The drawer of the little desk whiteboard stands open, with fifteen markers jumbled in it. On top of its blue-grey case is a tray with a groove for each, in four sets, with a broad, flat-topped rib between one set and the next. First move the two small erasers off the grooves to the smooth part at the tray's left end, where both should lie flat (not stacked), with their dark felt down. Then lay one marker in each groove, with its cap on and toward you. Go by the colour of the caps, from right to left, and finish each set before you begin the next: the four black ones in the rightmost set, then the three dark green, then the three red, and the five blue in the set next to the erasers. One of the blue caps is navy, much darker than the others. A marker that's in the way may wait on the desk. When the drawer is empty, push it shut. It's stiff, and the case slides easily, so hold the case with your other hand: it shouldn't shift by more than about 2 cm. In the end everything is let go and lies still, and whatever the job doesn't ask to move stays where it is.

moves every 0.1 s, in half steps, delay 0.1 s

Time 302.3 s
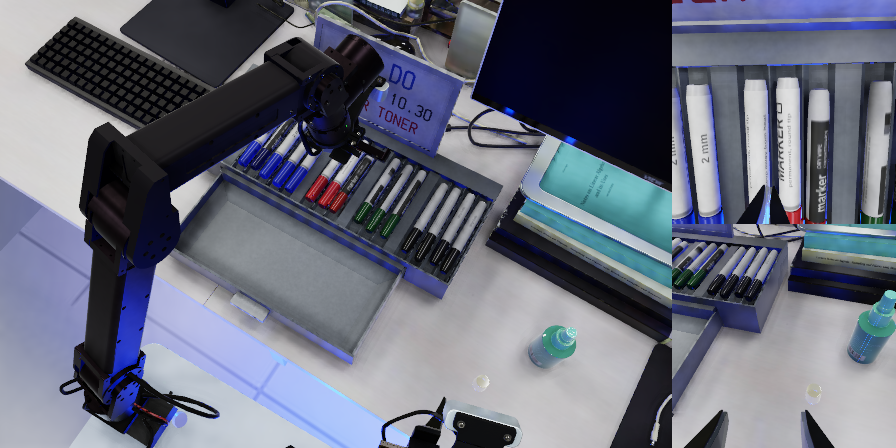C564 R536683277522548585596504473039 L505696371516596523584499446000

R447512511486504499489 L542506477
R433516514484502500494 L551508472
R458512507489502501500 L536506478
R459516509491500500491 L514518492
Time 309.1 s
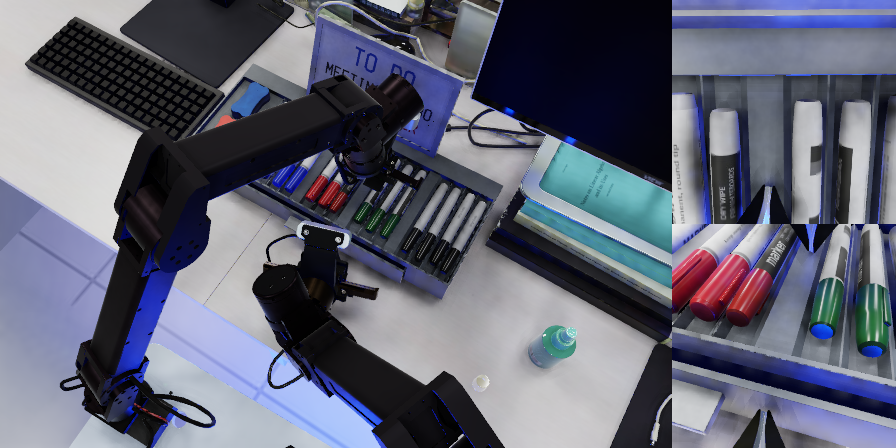C564 R501715343525543587596497473000 L515706367516596524585499448000

R579466536518528499500 L435592415458504535500
R583464534518530499500 L435592415458504535500
R586462535518532499500 L435592415458504535500
R588460536517534497500 L435592415458502535500
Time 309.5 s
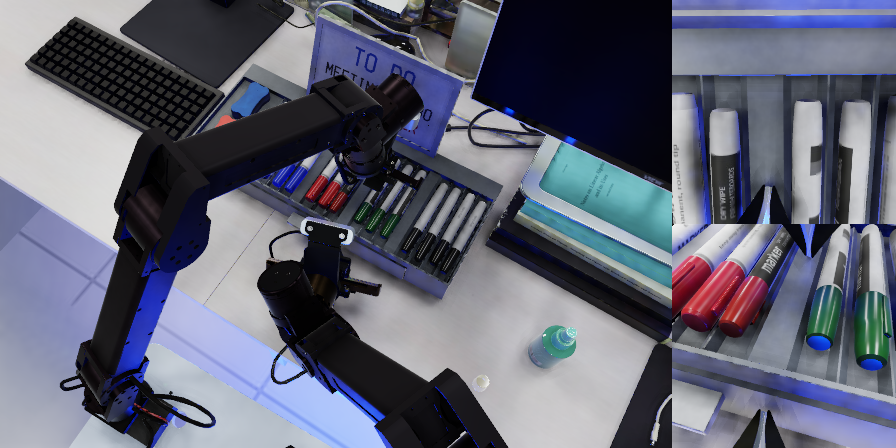C564 R502715345525543587596498473000 L515706367516596524585499448000

R591460536519534497500 L435592415458502535500
R593460535519534497500 L435592415458504535500
R590460535520534498500 L435592415458504535500
R590460535520534498500 L435592415458504535500
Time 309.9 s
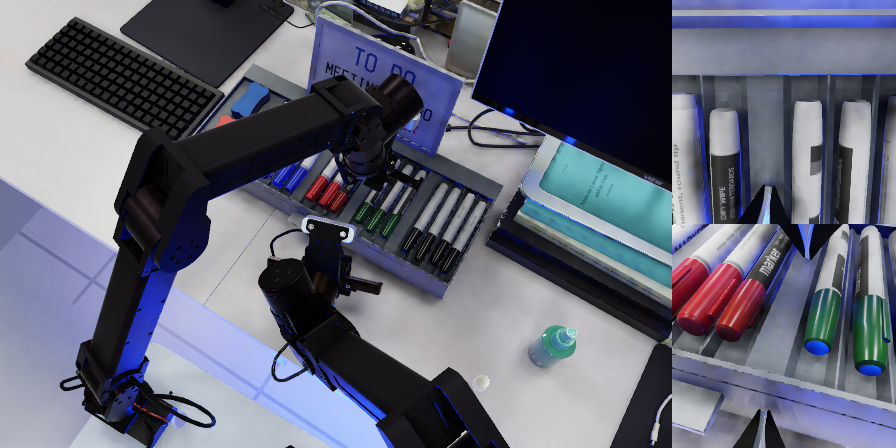C564 R502715345525543587596498473000 L515706367516596524585499448000

R590460535520534498500 L435592415458504535500
R590460535520534498500 L435592415458504535500
R590460535520534498500 L435592415458504535500
R590460535520534498500 L435592415458502535500
R590460535520534498500 L435592415458502535500
R590460535520534498500 L435592415458504535500
R569466517518530499500 L442580425463504532500
R547474499513524499500 L448570435467502527500
R529480482511518499514 L455562443471502525500
R506486465506512499505 L460554449473502522500
R471496456502498503500 L465546458477502520500
R461502467498492505500 L467548457478502519500
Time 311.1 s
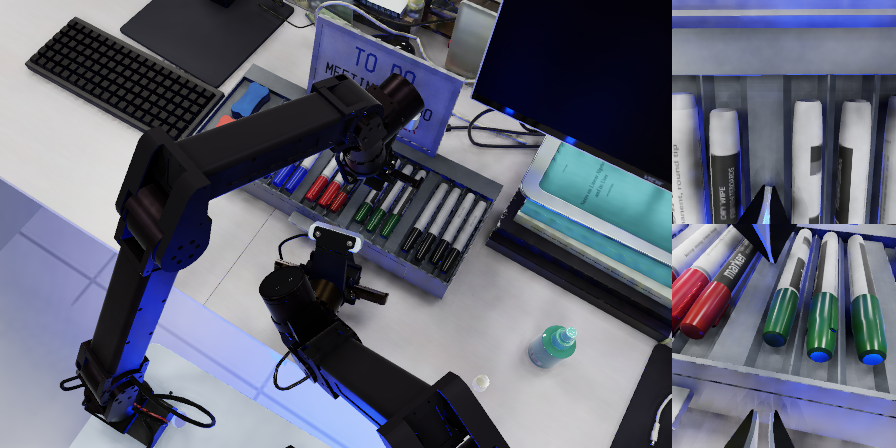C564 R504714340532540586594497467002 L515706367515596523585499448000

R480494456497488506525 L474536469483502514500
R505482443492488507526 L482524480488500511500
R511472437493488508515 L488516486493500508500
R513468438494486510530 L492500493496500505500
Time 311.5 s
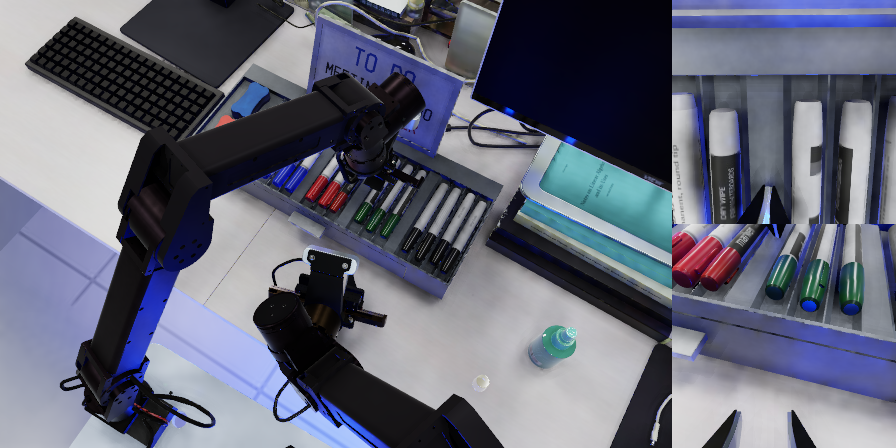C564 R504712331527544586596495472026 L515706367515596523585499448000

R521474438491486509529 L495484498499500503500
R526472440490488508517 L497470504501500502500
R514482463494492506500 L501472506
R511488466494492506522 L494458501502500499514
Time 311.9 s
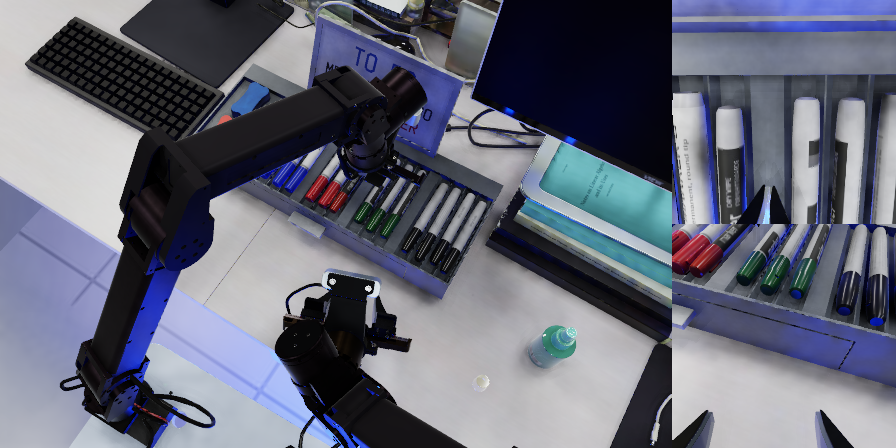C564 R509706320521548585598497478055 L515703367515596523585499448000

R513488461494492506522 L485442494501498502506
R516480455492490507512 L484422495
R507488471495492507500 L486442496
R504494477496494505512 L475450484504500500515
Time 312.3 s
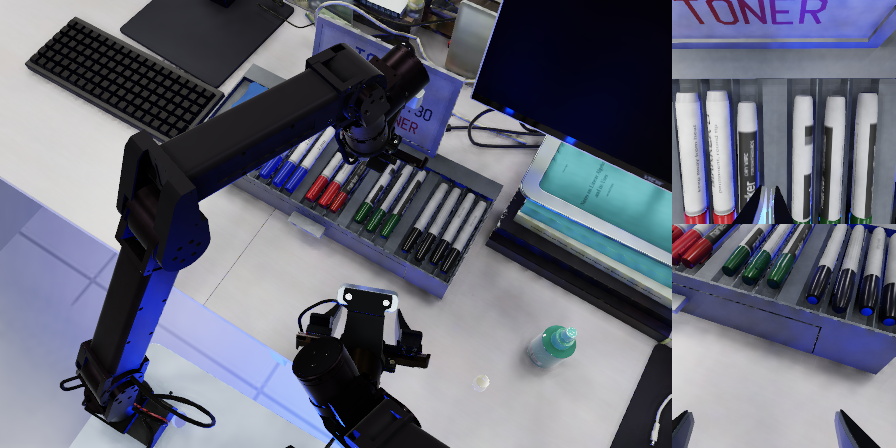C564 R514702312517552584598497482076 L514691368516596524585499448003

R504496477496494505512 L465446474508500498516
R506490474496494505507 L462428473510500494510
R500494484496494505500 L477450483509500495500
R495500491497496504500 L471464477510500497523
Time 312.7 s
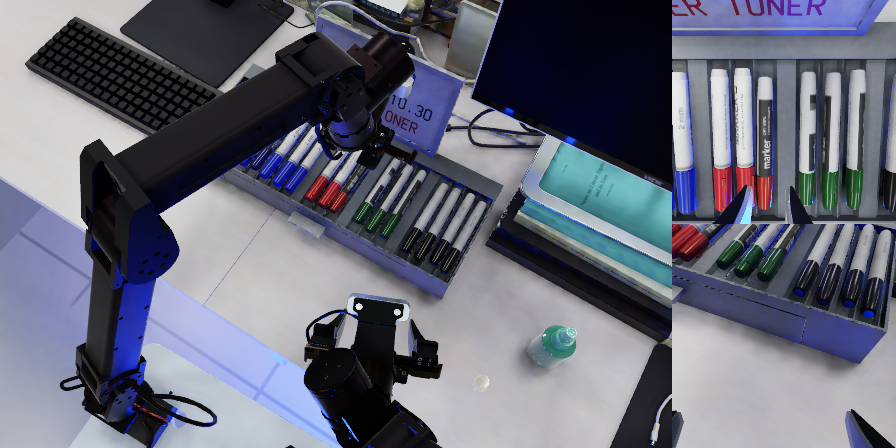C564 R516701309515553583599497484088 L509682364519594528585499448018

R492504498 L461464467511500496523
R492504498 L456444462516500491513
R493502499 L474456478514498492500
R493502499 L474464478513498495523
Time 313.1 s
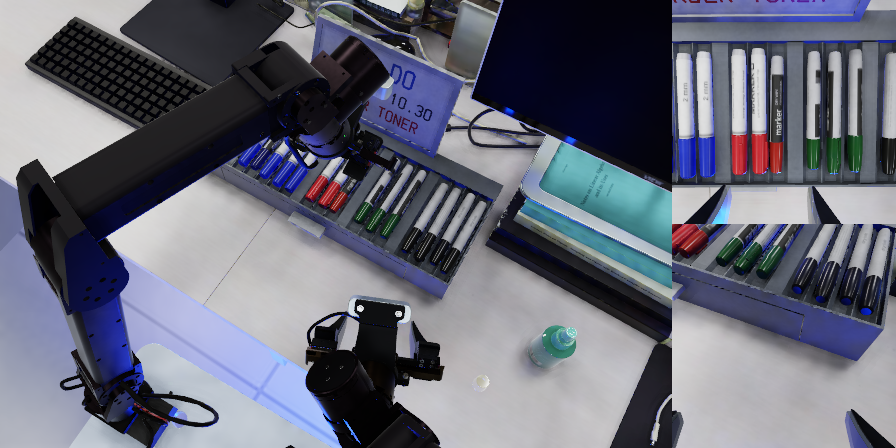C564 R516701308515554583599497484088 L502673357523591535585499447040

R493502499 L465464469513498495523
R496500500 L456450465516498491513
L473462481512498493500
L478474485510498497516
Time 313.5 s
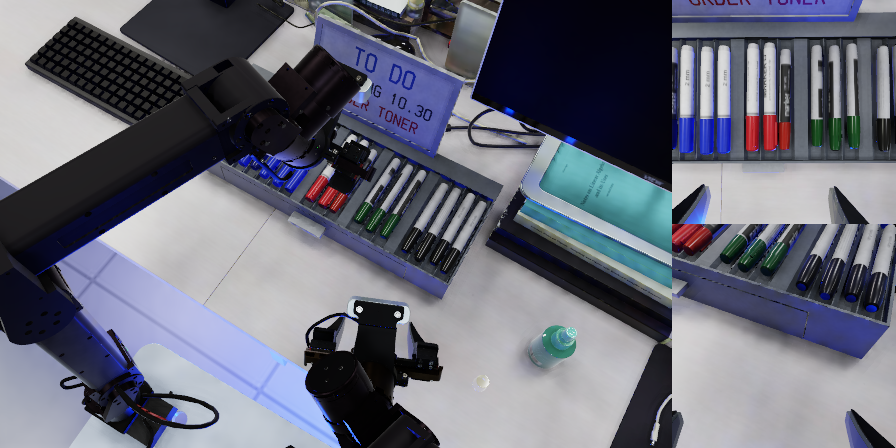C564 R515701308513554583599498485088 L496666352527587542585499447062

L477480483508500498516
L473472481509500495509
L478474485509498495500
L485486490506498499500
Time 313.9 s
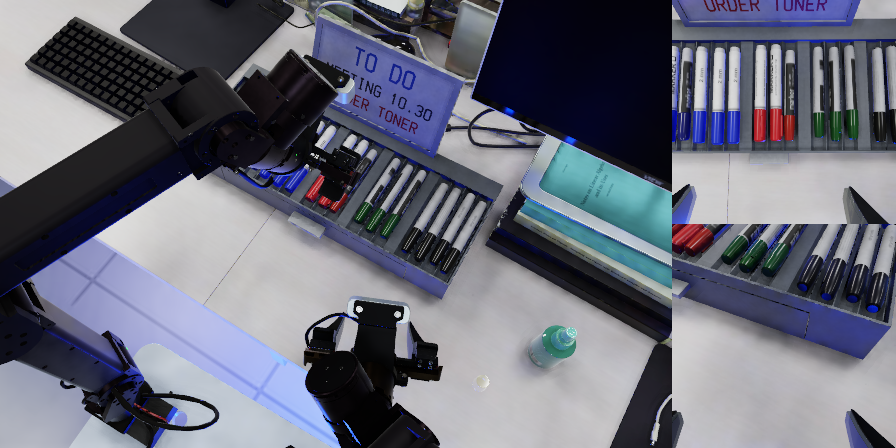C564 R515701308513554583599498485088 L493662349529585545585499447078

L488490491504498500510
L488490491504498500510
L486490492504498500506
L486490492504498500500
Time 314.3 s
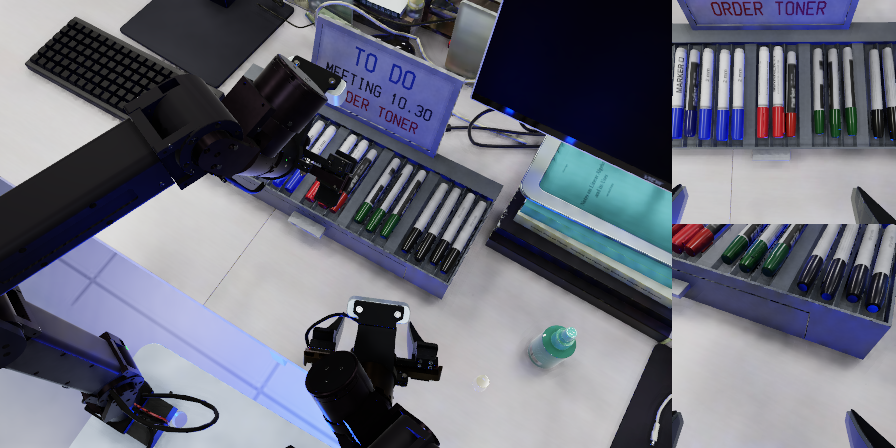C564 R515701308513554583599498485088 L491660347530583547585499447086

L486492492
L487492493503500498500
L491496496
L495498498
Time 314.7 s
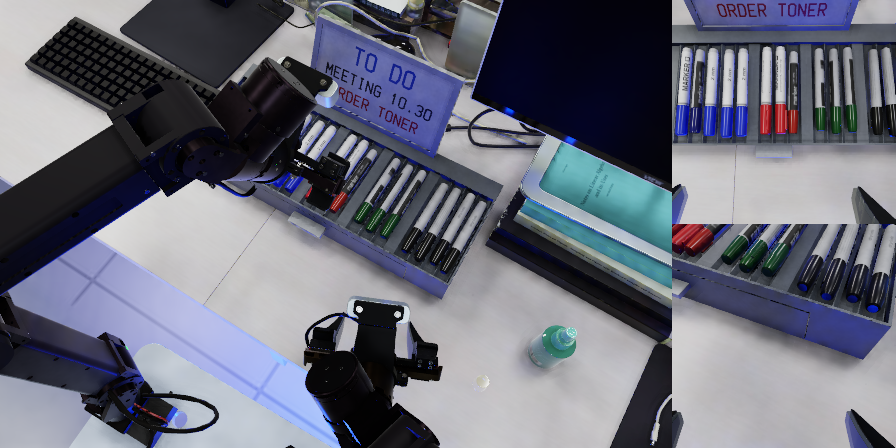C564 R515701308513554583599498485088 L489658346531582549585499447087

hold
hold
hold
hold
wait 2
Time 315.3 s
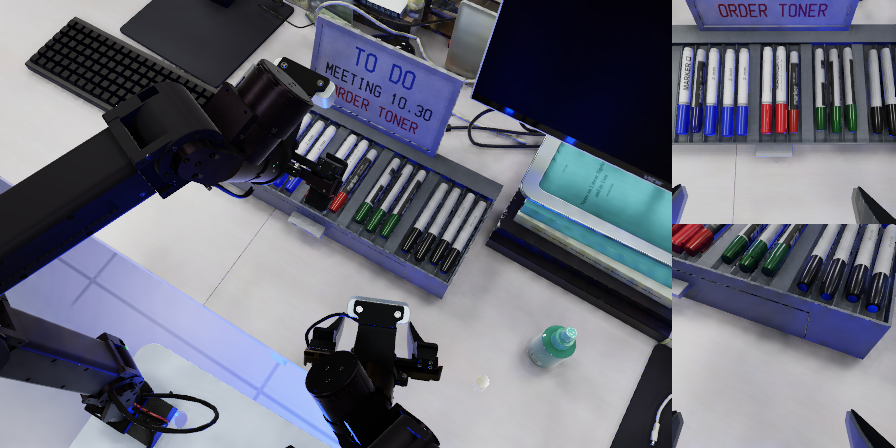C564 R515701308513554583599498485088 L489658345531582549585499447087

hold
hold
hold
hold
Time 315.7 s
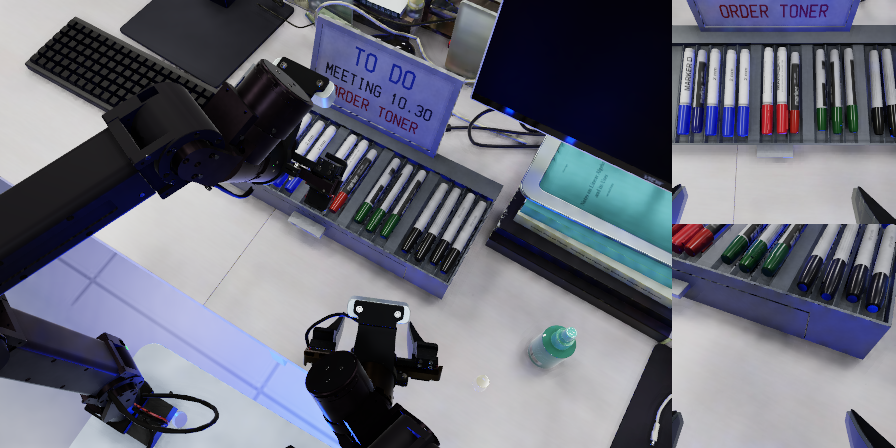C564 R515701308513554583599498485088 L489658346531581549585499448087

hold
hold
hold
hold
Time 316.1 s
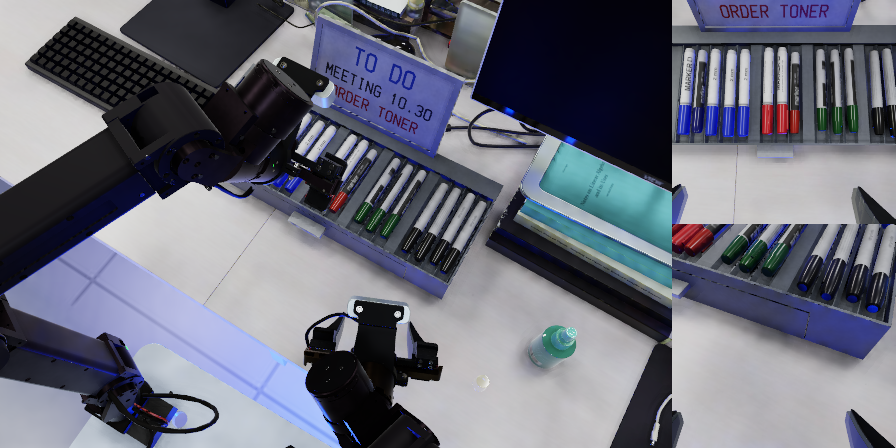C564 R515701308513554583599498485088 L489658346531581549585499448087

done
